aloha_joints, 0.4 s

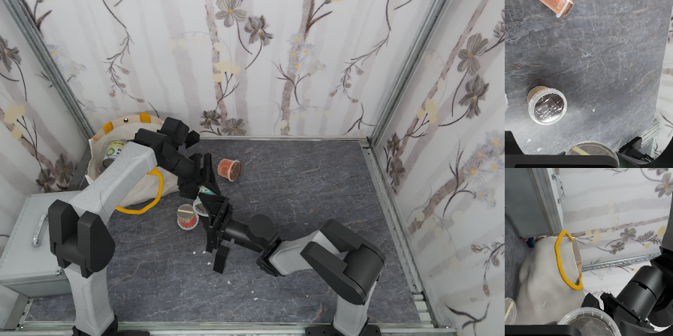R joints 48 104 37 73 -22 -80, 307 68 202, 34 93 12, 7 -15 99, 74. L joints -22 114 109 -65 32 -29, 338 51 189, 7 -60 -80, -1 -80 60, 53. Camera -122 -46 895, 62 -3 -78, -2 -100 2
[-0.387, 1.983, 1.895, -1.137, 0.554, -0.501, 0.72, 0.837, 1.807, 0.653, 1.279, -0.379, -1.404, 0.99]

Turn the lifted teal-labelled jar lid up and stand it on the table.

[-0.389, 1.980, 1.894, -1.136, 0.552, -0.501, 0.16, 0.846, 1.814, 0.653, 1.279, -0.349, -1.417, 0.45]
